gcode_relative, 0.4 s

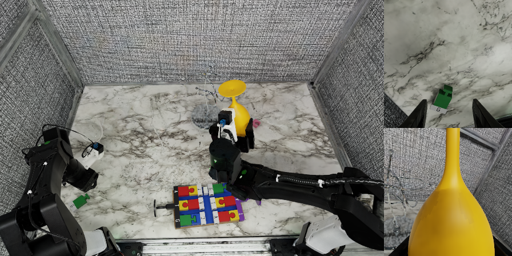R 329 -98 261, 93 -37 -3, -34 -89 29, 79. L 216 399 87, 9 1 -100, -46 -89 -5, 54. Camera -92 49 844, 57 -1 -82, -2 -100 0

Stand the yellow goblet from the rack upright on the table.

T1 G91 G1 X24.2 Y-73.9 Z-2.2 A-28.9 B15.5 C-15.0 S69.2
T2 G91 G1 X-31.9 Y30.8 Z-21.2 A-1.2 B3.6 C-10.8 S53.6
